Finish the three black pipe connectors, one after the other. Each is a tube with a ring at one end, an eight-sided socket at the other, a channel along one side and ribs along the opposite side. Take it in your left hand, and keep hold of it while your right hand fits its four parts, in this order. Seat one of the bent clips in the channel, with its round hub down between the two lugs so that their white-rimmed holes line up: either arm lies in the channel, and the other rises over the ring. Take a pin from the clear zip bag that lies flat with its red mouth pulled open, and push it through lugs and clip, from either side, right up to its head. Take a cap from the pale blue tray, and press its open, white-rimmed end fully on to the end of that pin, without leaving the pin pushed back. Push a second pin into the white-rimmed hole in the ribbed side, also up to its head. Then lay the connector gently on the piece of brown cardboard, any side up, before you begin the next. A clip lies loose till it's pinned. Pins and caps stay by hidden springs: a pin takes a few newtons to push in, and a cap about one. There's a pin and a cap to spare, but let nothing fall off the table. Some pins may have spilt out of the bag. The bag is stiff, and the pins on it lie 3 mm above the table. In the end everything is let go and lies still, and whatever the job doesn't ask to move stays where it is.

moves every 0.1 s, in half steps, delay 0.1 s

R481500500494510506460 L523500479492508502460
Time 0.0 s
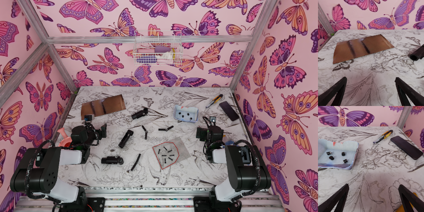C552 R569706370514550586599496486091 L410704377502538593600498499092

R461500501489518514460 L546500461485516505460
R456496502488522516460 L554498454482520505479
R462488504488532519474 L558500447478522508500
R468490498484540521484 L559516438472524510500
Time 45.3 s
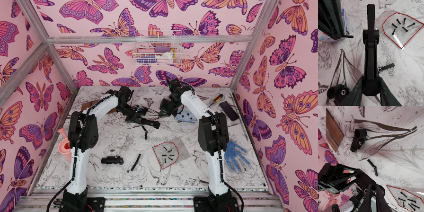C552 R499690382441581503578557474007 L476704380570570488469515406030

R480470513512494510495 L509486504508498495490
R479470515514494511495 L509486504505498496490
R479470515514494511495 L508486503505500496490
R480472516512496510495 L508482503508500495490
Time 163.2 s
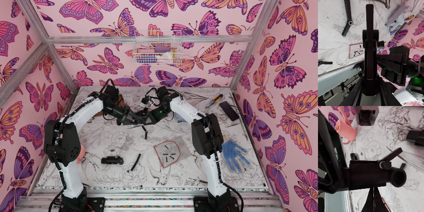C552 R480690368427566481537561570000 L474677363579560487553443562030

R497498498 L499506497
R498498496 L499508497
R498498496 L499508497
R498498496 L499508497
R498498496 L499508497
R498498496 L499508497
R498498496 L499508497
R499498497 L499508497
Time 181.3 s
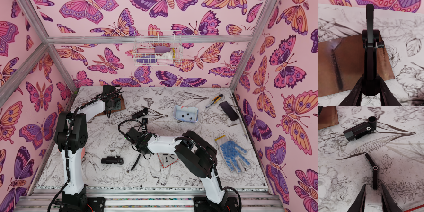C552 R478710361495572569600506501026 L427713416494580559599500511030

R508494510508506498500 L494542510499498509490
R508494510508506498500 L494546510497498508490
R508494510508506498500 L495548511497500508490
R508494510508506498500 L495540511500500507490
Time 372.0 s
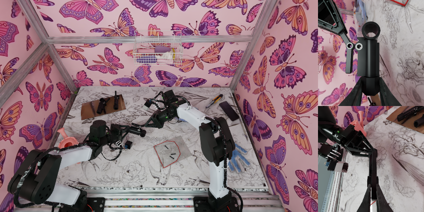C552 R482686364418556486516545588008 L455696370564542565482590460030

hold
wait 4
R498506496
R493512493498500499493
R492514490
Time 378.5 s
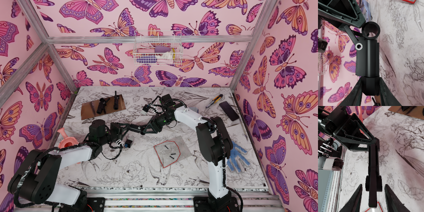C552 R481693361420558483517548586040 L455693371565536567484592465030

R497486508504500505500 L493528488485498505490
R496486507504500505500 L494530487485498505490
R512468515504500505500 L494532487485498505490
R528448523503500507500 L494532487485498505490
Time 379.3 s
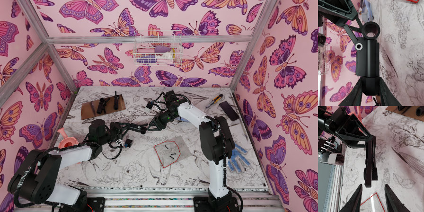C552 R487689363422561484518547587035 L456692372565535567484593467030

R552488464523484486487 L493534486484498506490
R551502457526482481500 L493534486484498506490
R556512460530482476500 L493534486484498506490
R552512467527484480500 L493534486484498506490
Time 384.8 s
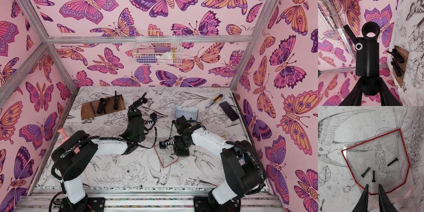C552 R521709338473596503494495600017 L457671386473502596492600495030

R500518504493500496500
R500524504492500495500
R503524502492500495500
R504520500494500494500
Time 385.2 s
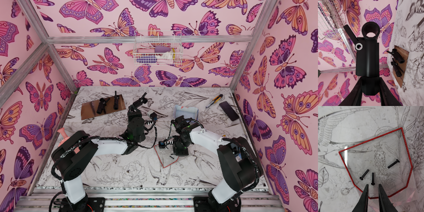C552 R520711339473596501494498600017 L457671386473502596492600495030

R503518502496500495500
R503520502496500495500
R504520500496500495500
R504514500
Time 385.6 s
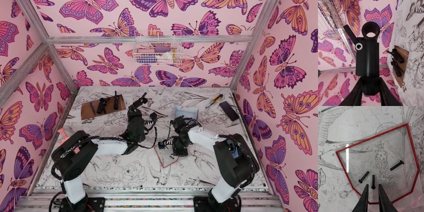C552 R520714339475597498494501600017 L457671386473502596492600495030

R504508500
R504504500
R504504500
R504504500
R504504500
R504504500
R504504500
R504504500
R504504500
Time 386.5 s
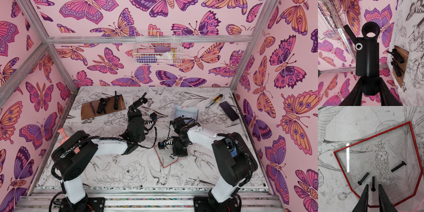C552 R520715339475597497494502600017 L457671386473502596492600495030

R504502500
R504500500
R504500500
R504504500
R506506499498500496500
R506506499
R506504499
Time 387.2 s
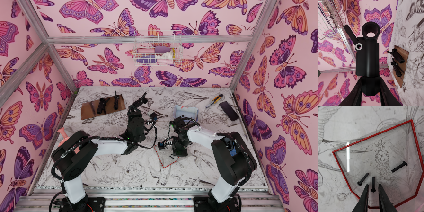C552 R520716339476597496494502600017 L457671386473502596492600495030

R506502499
R507502497
R507502497
R507502497
R505502496
R505502496
R505502496
R505502496
R505502496
R505502496
R505502496
R505502496498500499484
R505502496498500499484
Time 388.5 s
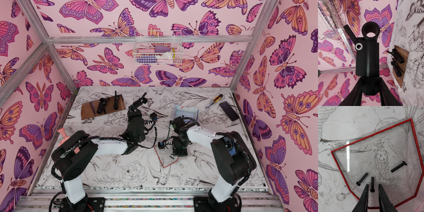C552 R520716340477597496495502600012 L457671386473502596492600495030

R503502495498498499495
R502502494498498499495
R502502494498498499495
R502502494
R502502494
R502502494
R503502495
R503502495
R500502496
R502502494
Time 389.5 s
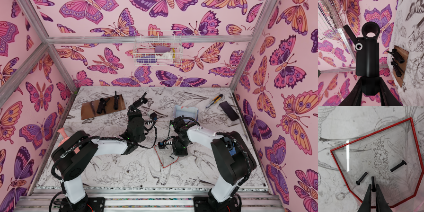C552 R521716340477597497494502600007 L457671386473502596491600495030

R502502494
R503502495
R502502497
R502502494
R500502496
R500502496
R502472497
R502442497
R499430497
R501410506504504505494
R507402504503508507495
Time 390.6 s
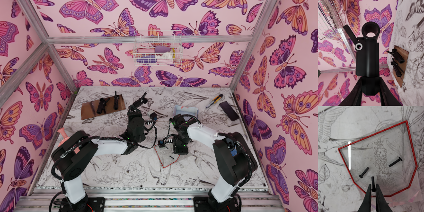C552 R521710340479598495494504600007 L457671386473502596491600495030

R509404504500510507494
R515404507497516508494 L515512491
R518406505496520509495 L528524482500502500490
R521404504495526511494 L541534474
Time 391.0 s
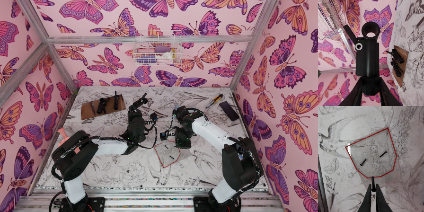C552 R524697343478597497499503600007 L458672386474503597491599495030

R511426498495520511495 L527522480502500497490
R506424502496522514495 L526514478503498495490
R503420507495526516494 L530508476504496493490
R502408516495530518494 L539512473504496493490
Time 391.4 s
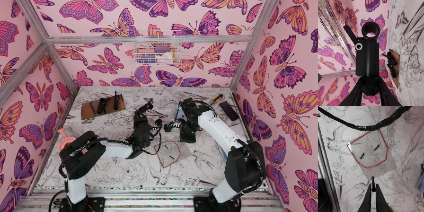C552 R528687345477597498510504599007 L465678382477504597489599493030

R492412528496538521495 L555516466504498493490
R483424530491542521495 L559516464504496493490
R477452521489534517495 L542510472504494493490
R468468527488536519495 L543510470503494495490
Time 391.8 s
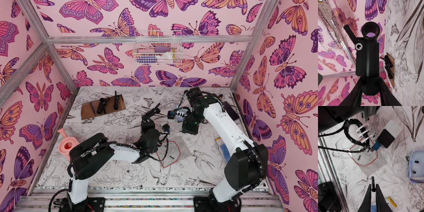C552 R529675349472596504525504597007 L474681377479504598489599494030

R462476533490542520494 L544514469500494496490
R462478533493536519494 L535514475501494498490
R452482545496540521494 L519512481
R440486557498544522495 L495508492499492502490
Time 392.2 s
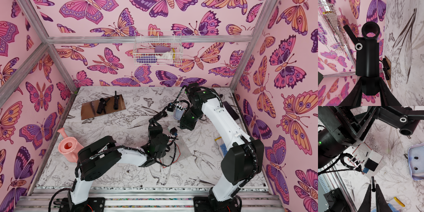C552 R527672353469595503543511590007 L485683372481503598492600495030

R426490567499550523495 L488502500499492502490
R420492572503552525494 L487500501500492500490
R436488559505542522495 L489498502500494500490
R444488557504538519494 L489498502500494500490
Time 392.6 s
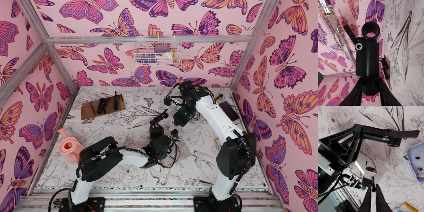C552 R520674359466594506561517578007 L485684371481504598492600495030

R450488556506534516495 L489498502
R450492556506532513494 L489498502
R457494548507526512495 L489496502
R467496543507520504495 L489496502
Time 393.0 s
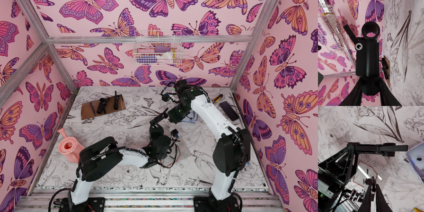C552 R514675364464593510571521567007 L485684371480504598492600494030

R476498537508516498495 L489496502
R479500532507512493495 L489496502
R481502526505510492495 L489496502
R485502524504508493495 L491496503
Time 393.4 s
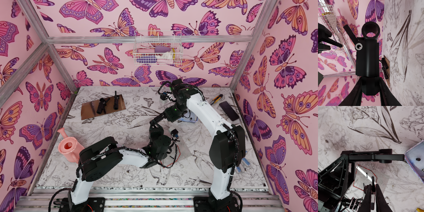C552 R512677367468594511576518562007 L485684371480504598492600494030

R487504520503508492495 L493496503
R489500517503506495495 L494496501
R489498514505504496495 L497496501
R488494511504504500495 L497498501
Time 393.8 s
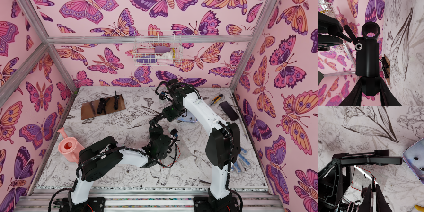C552 R512679369474596511579514560007 L484684371479504598492599494030

R488490511506504502495 L497498501
R485488512507502504495 L497496501
R485490512507502504495 L497496501
R484490511507502504495 L497496501
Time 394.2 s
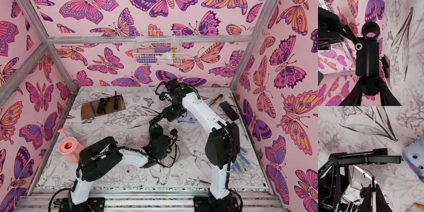C552 R513679369476596511580513559007 L484684371478504598492599494030

R484490511507502504495 L497498501
R484490511506500506495
R484490511507500507495
R482488513507500507495 L497496501
R482490513507500507495 L499496502
R482490513507500507495
R482488513507500507495
R482488513507500507495
R480492513507500507495
R476496515507500507495
R474500519507500507495
R471504519507498507495
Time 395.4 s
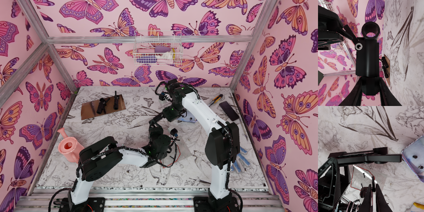C552 R512680369476597511580513559007 L484684371478504598492599494030

R473502520507500507495
R474496519509500508495
R476490518509500508495
R476490518509500508495
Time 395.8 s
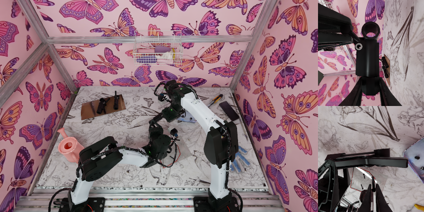C552 R512681369477597510579513559007 L484684371478504598492599494030

R478490516509500508495
R478490516509500508495
R478490516509500508495
R478490516509500508495
R478490516509500508495
R481490514507500507495
R486492510506500506495
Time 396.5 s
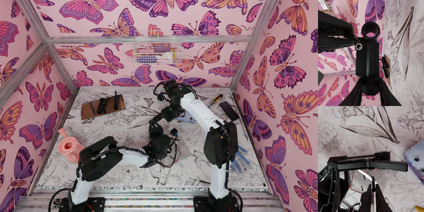C552 R510681370476596512579513560007 L484684371478504598492599494030

R491494506
R494494506
R493496503
R494496501
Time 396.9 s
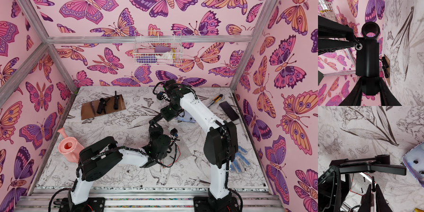C552 R509681371475596513579513560007 L484684371478504598492599494030

R494496501
R494496501
R494496501
R494496501
R494496501
R494496501
R494496501
R497498501
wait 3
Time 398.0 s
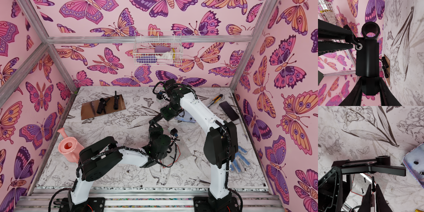C552 R509680371473595514579513560007 L484684371478504597492599494030

hold
L501500498
L503500495
L506498494
L507500493500502500490
L506500494
L505500496
L505500496
L505500496
L505500496
L505500496
L505500496
L505500496
L502500497
hold
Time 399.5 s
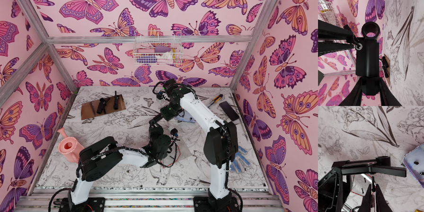C552 R509680371473595514579513560007 L484684371478503597491599494030

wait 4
R497498501
R495498504502500501495
R495498504
R495498504
R496498502
R496498502
R496498502
R496498502
R496498502
R496498502
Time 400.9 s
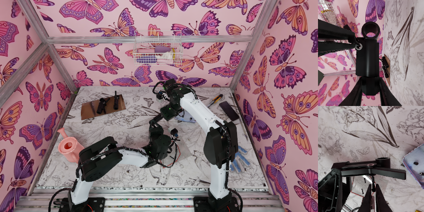C552 R509680371473595514579513560007 L484683371478503597492599495030

R496498502
R496498502
R496498502
R496498502
R497498501
R496498500
R497500498
R497498498
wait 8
L505500496
L509500494500502500490
L514500490500504500490
L516500486
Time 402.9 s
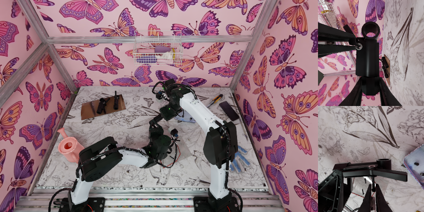C552 R508680371473595514579513560007 L485684371479504598492600495030

L516500486500506500490
L516500486
L514500490
L510500492
